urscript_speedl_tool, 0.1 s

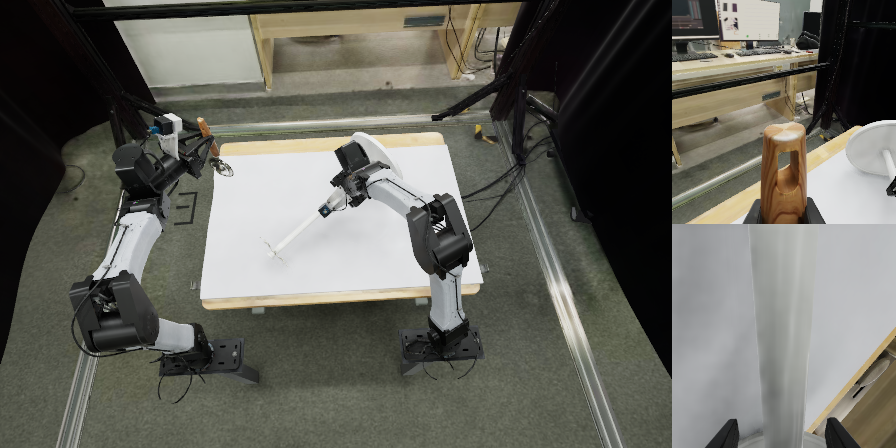R 6 908 590, -25 87 42, -64 -48 61, 51. L -322 663 584, 56 6 82, 83 -3 -56, 23. Camera 997, -2 88 47, 100 2 0

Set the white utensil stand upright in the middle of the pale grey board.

speedl(in_tool([-0.002, 0.003, 0.003, 0.00, 0.00, 0.00]), a=5) # right
rq_move(119) # right
speedl(in_tool([-0.001, 0.004, 0.003, 0.00, 0.00, 0.00]), a=5) # left
rq_move(255) # left
